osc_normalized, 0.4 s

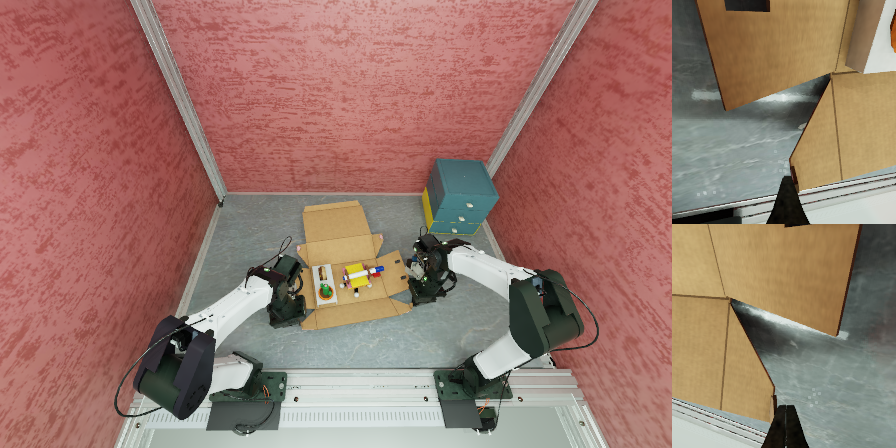R 216 -180 60, -16 22 -96, 16 -95 -25, 0. L 155 182 62, -9 -28 -96, 16 -95 26, 0. Camera -130 85 869, 64 -2 -77, -1 -100 2

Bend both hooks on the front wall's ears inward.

[0.000, 0.028, 0.006, 0.009, 0.008, 0.006, 1.00, 0.003, -0.027, -0.001, 0.001, 0.001, 0.002, 1.00]
